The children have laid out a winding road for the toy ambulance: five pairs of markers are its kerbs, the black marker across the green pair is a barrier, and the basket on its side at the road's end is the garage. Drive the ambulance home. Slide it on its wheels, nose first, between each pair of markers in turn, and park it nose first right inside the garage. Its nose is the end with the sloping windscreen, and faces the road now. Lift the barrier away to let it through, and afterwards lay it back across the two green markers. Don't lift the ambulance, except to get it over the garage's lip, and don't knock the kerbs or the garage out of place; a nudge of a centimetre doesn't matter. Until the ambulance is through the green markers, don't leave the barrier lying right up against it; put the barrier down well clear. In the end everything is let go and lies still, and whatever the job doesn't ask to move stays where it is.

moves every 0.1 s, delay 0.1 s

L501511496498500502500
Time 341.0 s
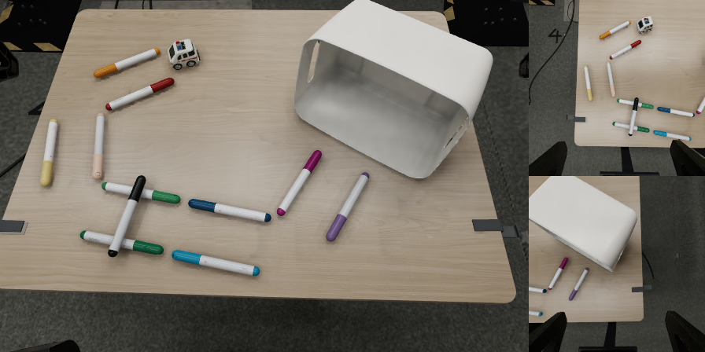C564 R568566309502588547600501495092 L431564310502589546600499497092

L501522493496500504500
L506540489492502505489
L510550487489503505489
L513565486482505505484
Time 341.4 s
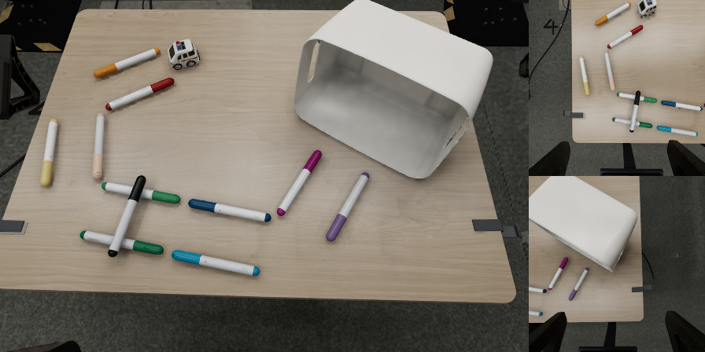C564 R568566309502588547600501495092 L433578307502593536600501493082

L515574488477506504489
L516576487475506504484
L516576486475506503489
L513569486479505502484
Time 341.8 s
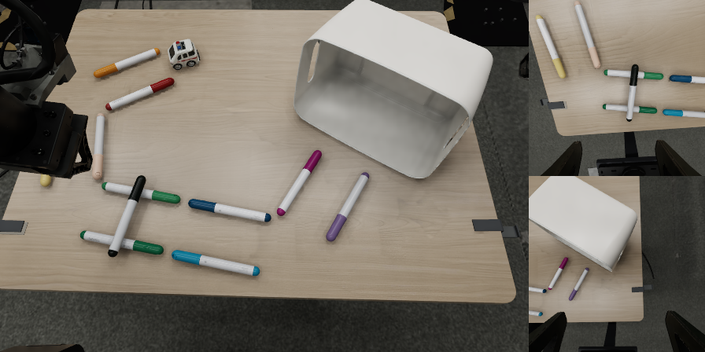C564 R568566309502588547600501495092 L439604302501600508599501484061

L511564487483504502489
L508554491489503501495
L506546493494501501500
L503531497
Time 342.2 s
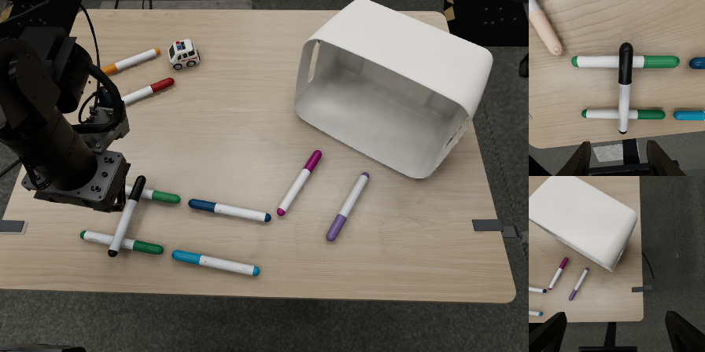C564 R568566309502588547600501495092 L442624299500600494598499479051

L502522498
L501507503501500499500
L502497506503501498500
L502494506503501498500
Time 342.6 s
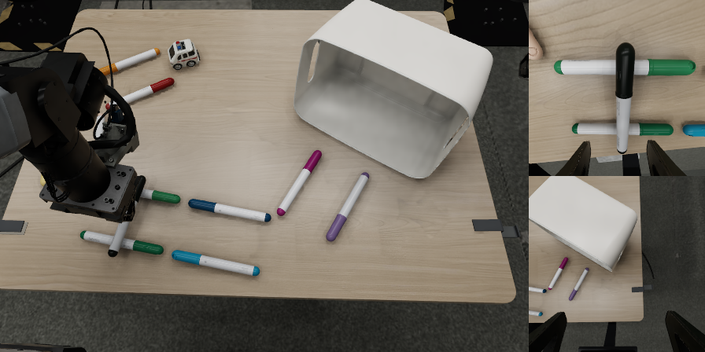C564 R568566309502588547600501495092 L443628299500600493598499479051

L502495506503501499500
L502495506503501499500
L502495506503501499500
L501495506503501499500
L501495506503501499500
L502495506503501499500
L502495506503501499500
L501495506503501499500
L501495506503501499500
L502495506503501499500
L502495506503501499500
L502495506503501499500
L503504501501500499500
L505514497498499499500
L506522494497499500495
L507528494496499500495
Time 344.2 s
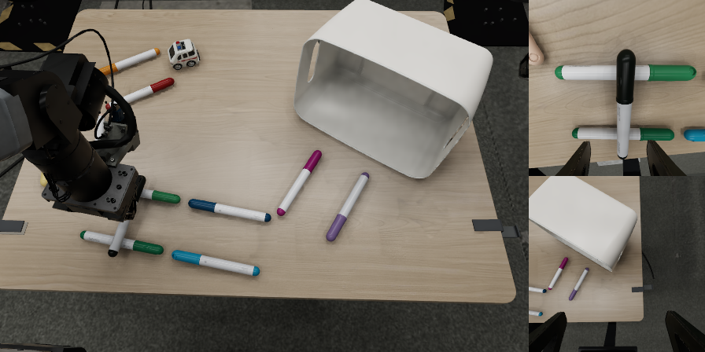C564 R568566309502588547600501495092 L443631299500600494598499479049

L505526495497499500493
L503522496497499500495
L502516496498499499494
L502513497
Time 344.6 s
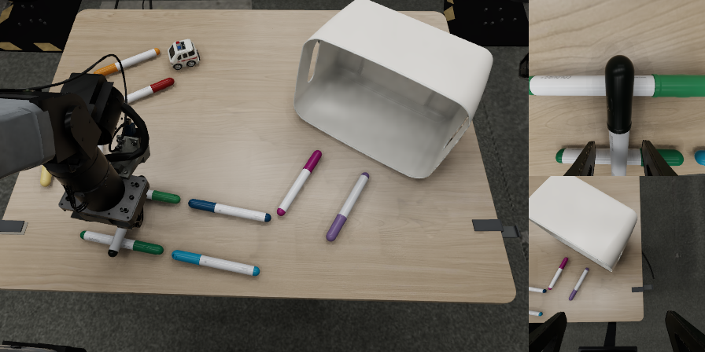C564 R568566309502588547600501495092 L444638299500600493598499479040

L501503502501500499500
L501496507503500499500
L501495507503500499461
L501495506503500499461
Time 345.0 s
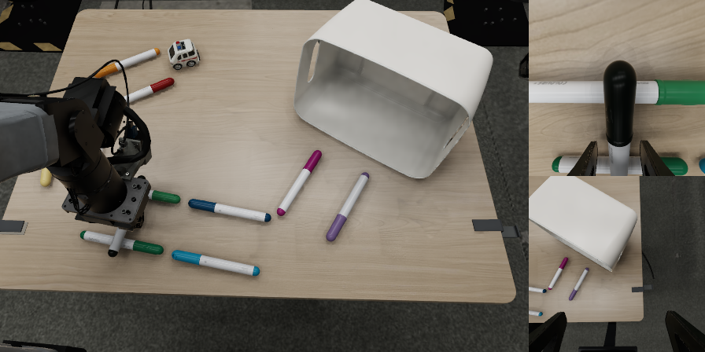C564 R568566309502588547600501495092 L444639299500600493598499479014

L501495506503500499487
L502495506503500499487
L502495506503501499487
L502495506
L502482511504500499490
L503468516506500499490
L508460534506499499490
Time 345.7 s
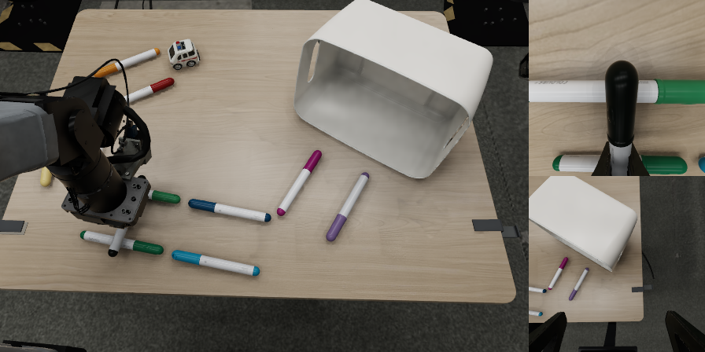C564 R568566309502588547600501495092 L444637300500600493598499479013

L512459549504499499490
L517474566503498499490
L519492573
L519502571499498499490
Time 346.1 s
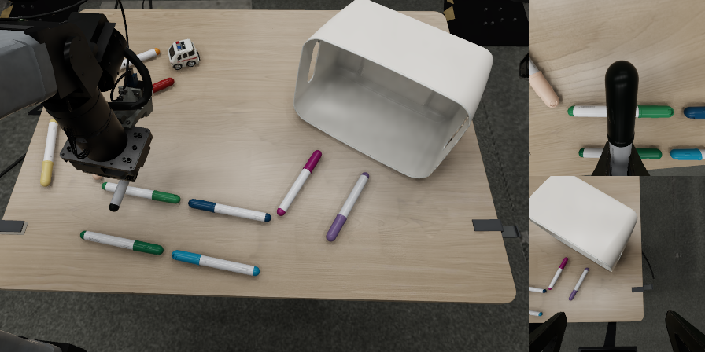C564 R568566309502588547600501495092 L448627319500600496598499479013

L518504567
L516513555
L513522543
L508529516498499499490
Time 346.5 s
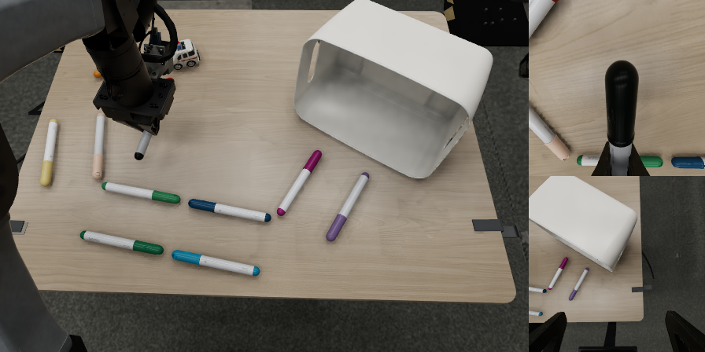C564 R568566309502588547600501495092 L452632337500600494598499479013

L505530500496499500490
L503512500500500499490
L501499503502501499490
L501496504
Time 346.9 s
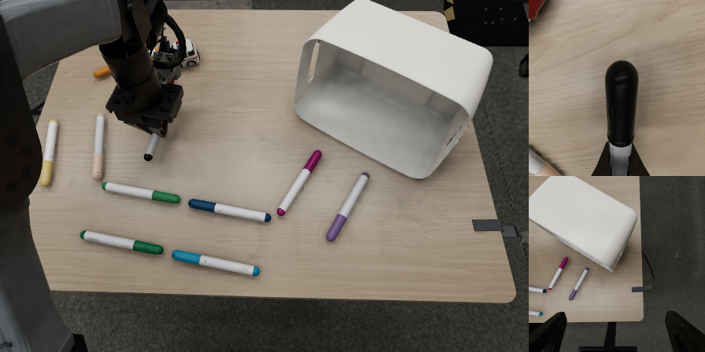C564 R568566309502588547600501495092 L452637339500600494598499479013

L501495504
L501495503
L502496504
L502495504
L502495504
L501495504
L501495504
L502495504
L502496504
L502495504
L501495503
L501496504
L501507498499500499490
L500518492496500500490
L500522491496500500490
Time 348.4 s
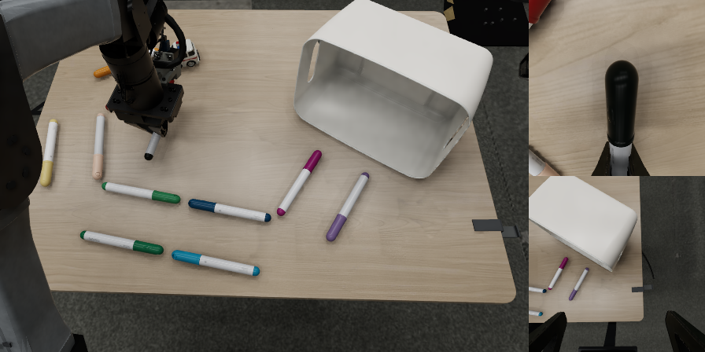C564 R568566309502588547600501495092 L452638339500600495598499479014

L500523492496500500490
L500519495497500500490
L500514496
L501506501500500499490
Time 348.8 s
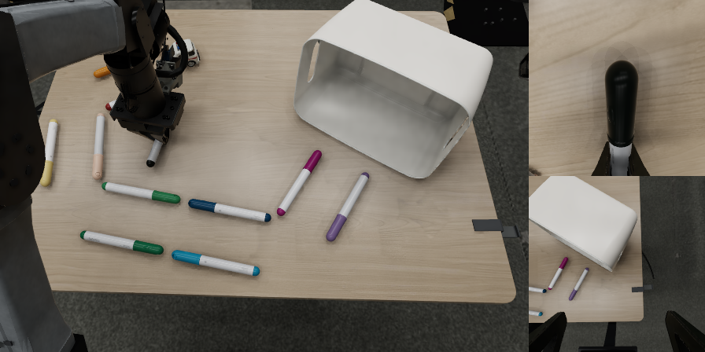C564 R568566309502588547600501495092 L452641338500600493598499479014

L502499507502500499490
L502499507502500499524
L502499507502500499524
L502499506502500499517
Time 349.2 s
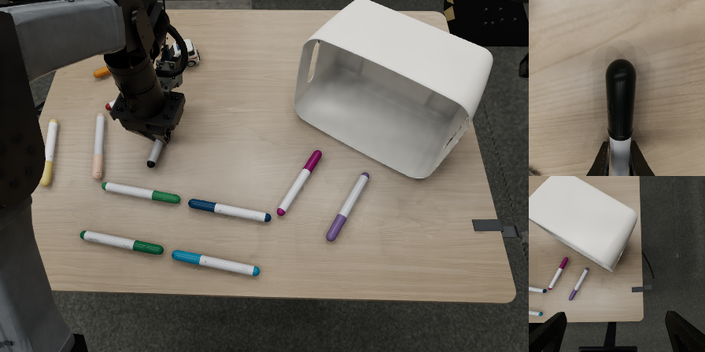C564 R568566309502588547600501495092 L452641339499600494598499479035

L502499505
L502499505
L502499504
L502486506502503499500
L502473508503506499500
L500452517508521500500
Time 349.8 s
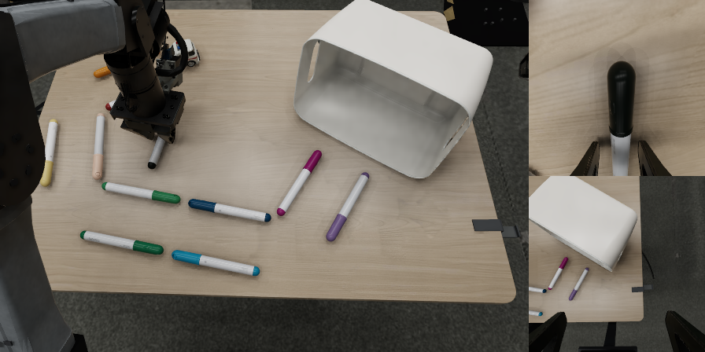C564 R568566309502588547600501495092 L452640338499600493597499478036

L498436525512536501500
L497443539514549502512
L498456550515556504512
L498474558516558507517
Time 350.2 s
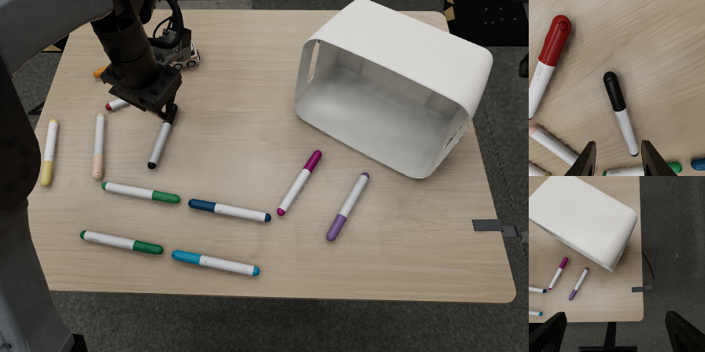C564 R568566309502588547600501495092 L453624349499600506581504442047

L499490560515558510512
L499502560513552512517
L498502562513546512512
L497505553509532509506
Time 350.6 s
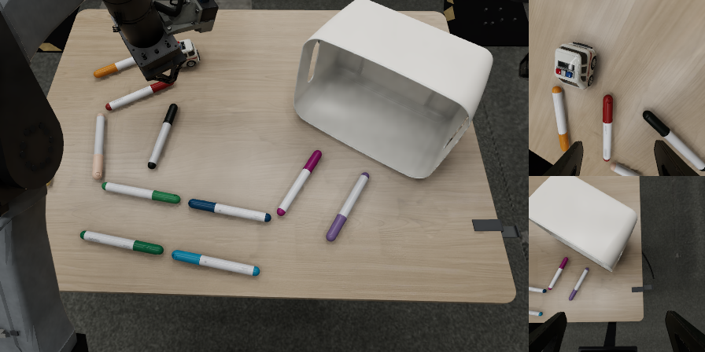C564 R568566309502588547600501495092 L455622368499597522540521411069

L496510544504520506500
L496516527500509504500
L496519518499503502500
L500505510501501499500
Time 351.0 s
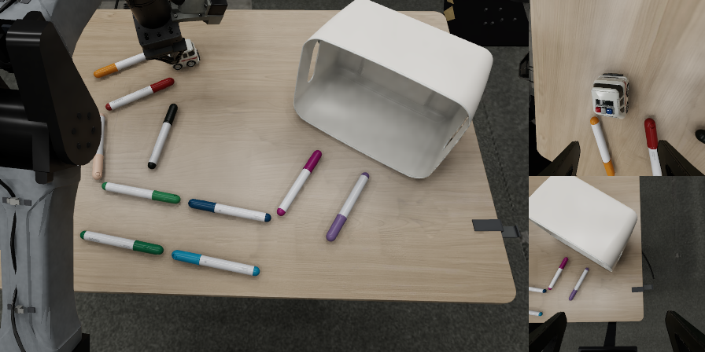C564 R568566309502588547600501495092 L455626379498597525525525406070

L505491508504501496500
L505488507504501496500
L504489506504501497500
L503489505503501497500
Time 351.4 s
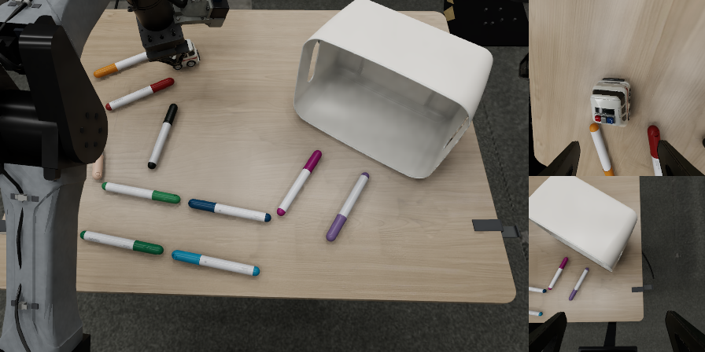C564 R568566309502588547600501495092 L455627380499597525525525406070

L503489504503501498500
L503489504503501498500
L502489504503501498500
L502489504503501498500
L502489504503501498500
L503489504503501498500
L502489504503501498500
L502489504503500498500
L502489504503500498500
L502489504503500498500
L504502505502499499500
L505515506500499501500
L506524508500498501500
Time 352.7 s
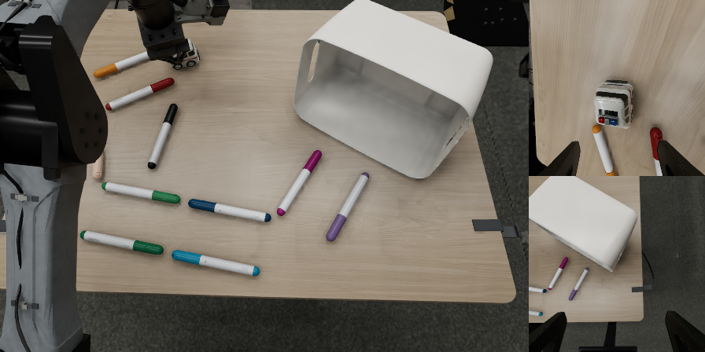C564 R568566309502588547600501495092 L456626381500596528525527407070

L504532511500497501500
L504536510499497501500
L503536507497498501500
L502530505498498501495
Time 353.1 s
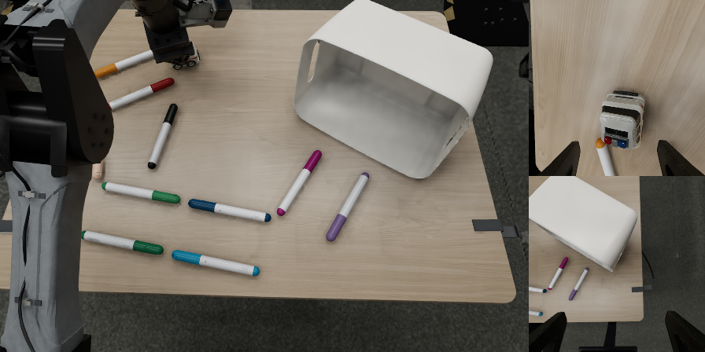C564 R568566309502588547600501495092 L456633385499596529526528408070

L502522505499498501495
L500511501499499500500
L499505498499499499500
L499505498498499499460
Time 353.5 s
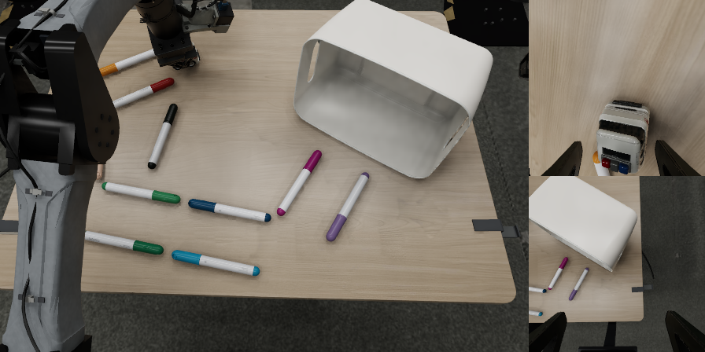C564 R568566309502588547600501495092 L456635386500595530526529408066

L501505497498499499460
L502505497498500499460
L502505498498500499461
L502505498498500499461
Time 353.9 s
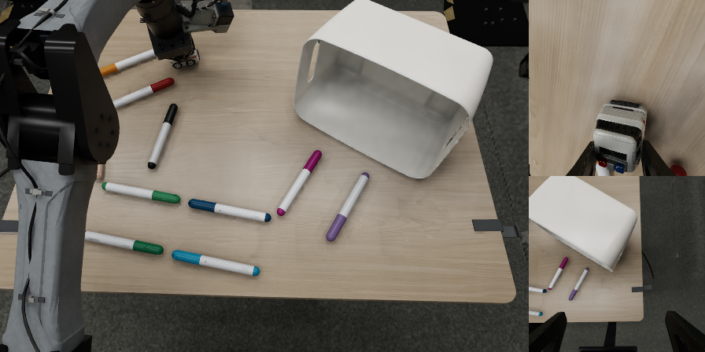C564 R568566309502588547600501495092 L456635386500595530526529408040

L502505498499500499461
L502505499
L502506498
L502506497
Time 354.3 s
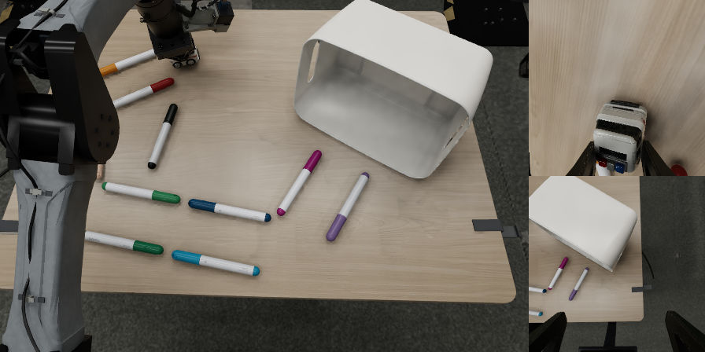C564 R568566309502588547600501495092 L456635386500595530526529408040

L502506497
L502505497
L502505497
L502505497
L502505497
L502505497
L502505497
L501505497
L501505497
L501505497
L489499495500492501490
L477493494502484503490
L471494488501478503490
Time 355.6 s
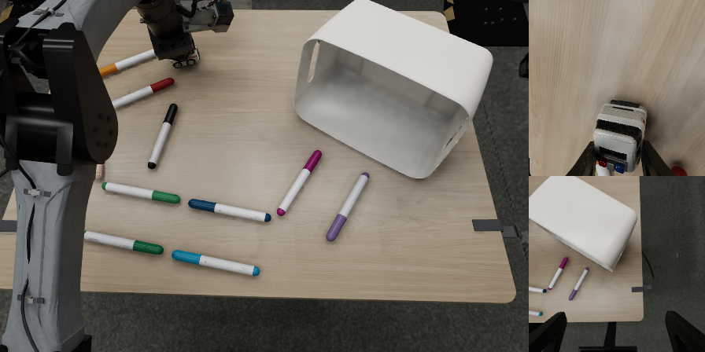C564 R568566309502588547600501495092 L456635386499595531530530409040

L466496484500474503490
L463497480499483502490
L462498478499493500490
L458498477499501500490
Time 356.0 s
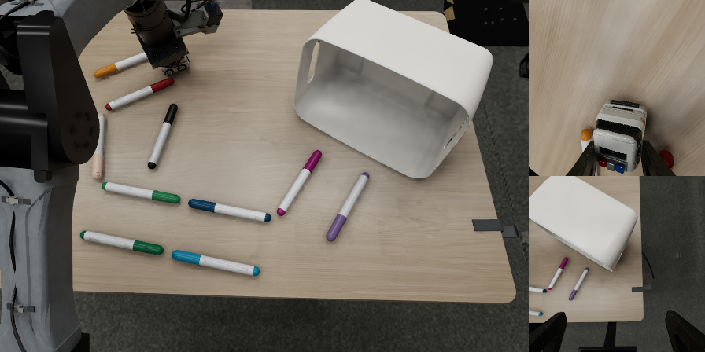C564 R568566309502588547600501495092 L449635380495595530544529415040

L456499477499505501490
L456499477499505501490
L457499477499504502490
L456499477500499502490
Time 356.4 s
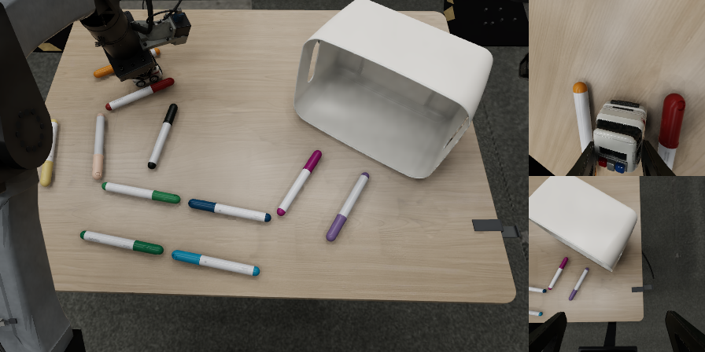C564 R568566309502588547600501495092 L436635373496595530543529414040

L455499477500495502490
L450499474500481503490
L446499473499469505490
L451499471499458505490
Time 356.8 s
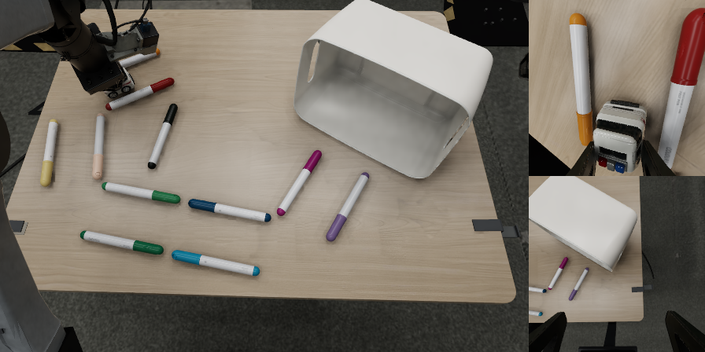C564 R568566309502588547600501495092 L423635366492595530553529420040

L456499470499452504490
L467498471501450504490
L475497472502450504490
L481497471502451504490
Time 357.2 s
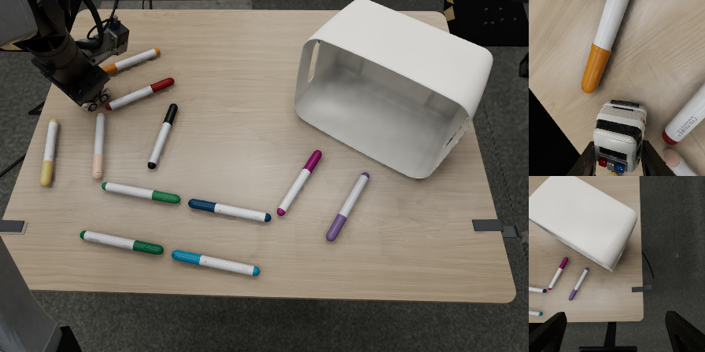C564 R568566309502588547600501495092 L415635359479595523582530451040

L486497471502451503490
L489497467502453503490
L492497464502455504490
L497499458501464504490
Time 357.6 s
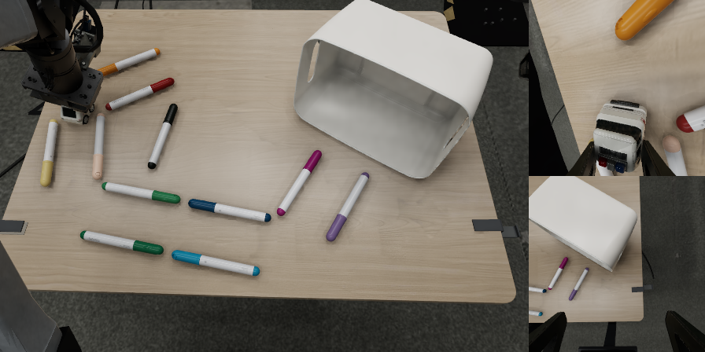C564 R568566309502588547600501495092 L412635350470595510595530491040

L499499454500471504490
L501500453499483504490
L503501455500491503490
L503501455500495503490
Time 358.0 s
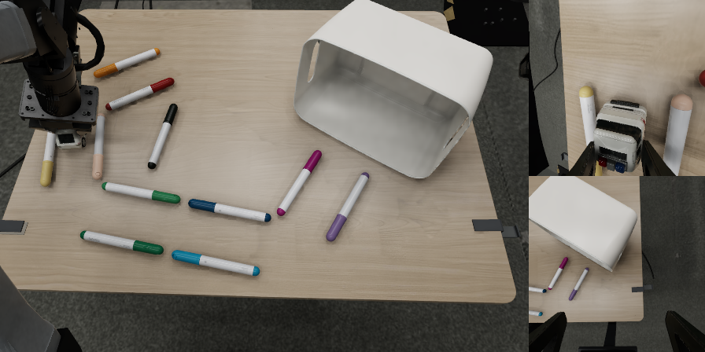C564 R568566309502588547600501495092 L413635336468595504594531512040

L503501455500496503490
L503501454500489503490
L504501452500482503490
L505500458502470503490
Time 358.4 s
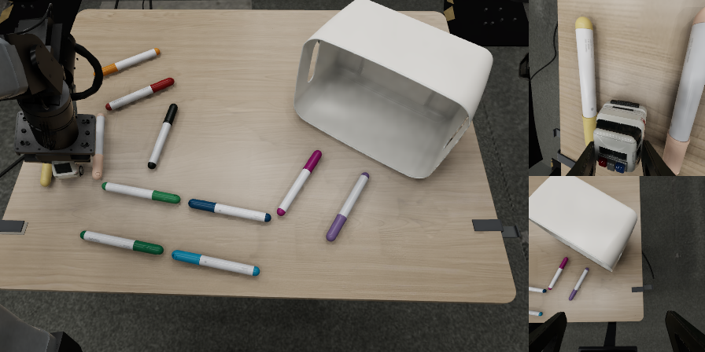C564 R568566309502588547600501495092 L415635322467594503593531519040

L506500463503462503490
L510501476504456501490
L516503484505453498490
L518503489505452499490
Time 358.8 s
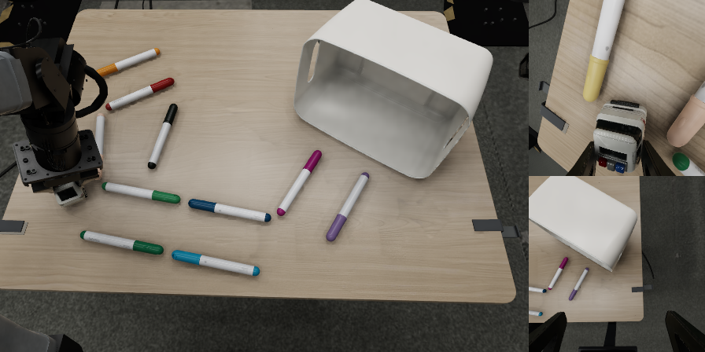C564 R568566309502588547600501495092 L419635311470595490579531552040

L520502492504451500490
L523502491502452501490
L525502491502452501490
L529502492501456502490
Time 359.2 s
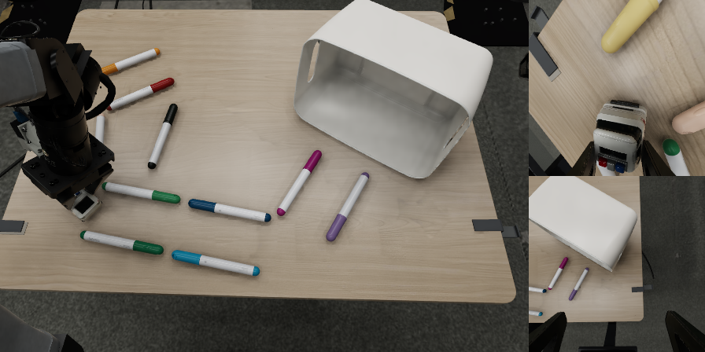C564 R568566309502588547600501495092 L426635307478595478548530582040

L532502491500461502490
L536504486498472502490
L538505479496480503490
L539504479496488503490
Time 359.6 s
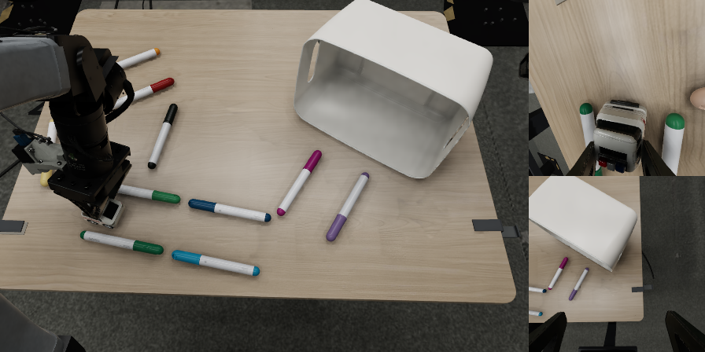C564 R568566309502588547600501495092 L438635303485595472522531592040

L538503480497493503490
L542502488498496501490
L546502495500497499490
L546502495500497499490
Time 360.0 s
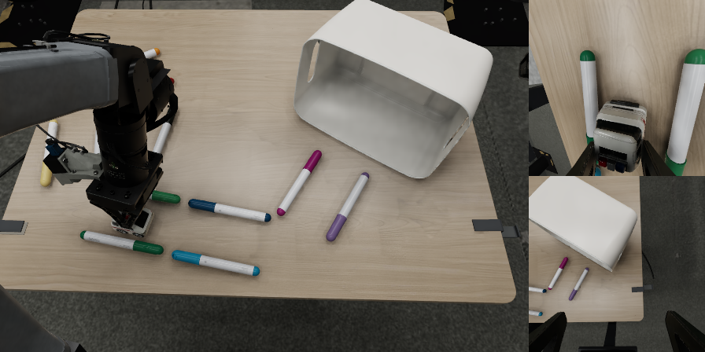C564 R568566309502588547600501495092 L451635299484594471521532592040

L544501494499497500490
L543501492499496501490
L542501491499495502490
L539501492500495502490
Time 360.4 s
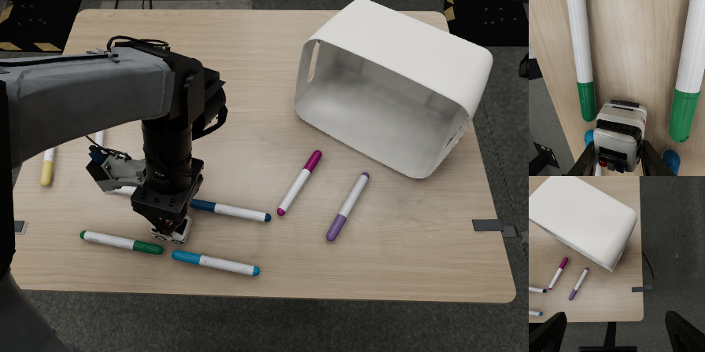C564 R568566309502588547600501495092 L466635297485594471522532592040

L537501493500494503490
L531501494499495503490
L527501496499497503490
L519501498500498503490
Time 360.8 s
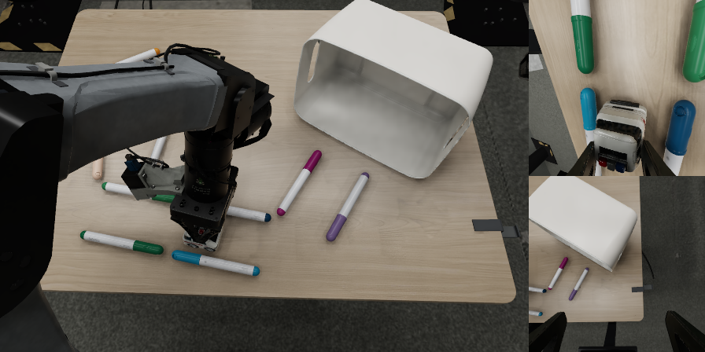C564 R568566309502588547600501495092 L477635294485594470520533592040

L514501499
L506502501500500502490
L500502503
L498501504501500502515
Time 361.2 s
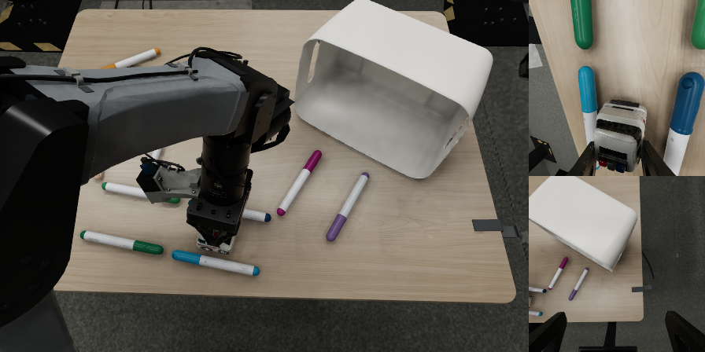C564 R568566309502588547600501495092 L480635293485594470519532593040

L498501504501501502515
L498501503501501502513
L498501503
L498501503
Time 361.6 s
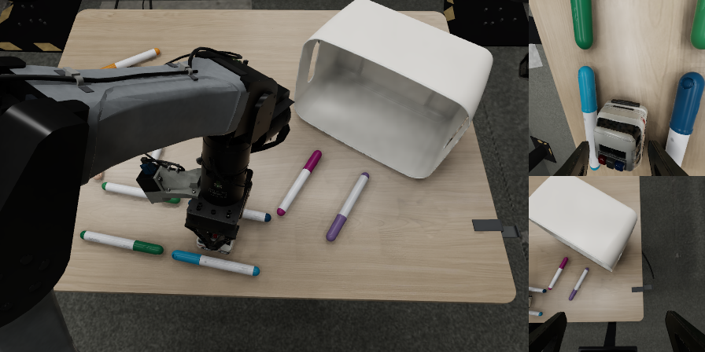C564 R568566309502588547600501495092 L480635293485594470519532593053

L498501503
L498502503
L498501503
L498501503
L498501503
L498501504
L498501504
L498501503
L499501503
L499501503
L499501503
L499501503
L499501503
L499501502
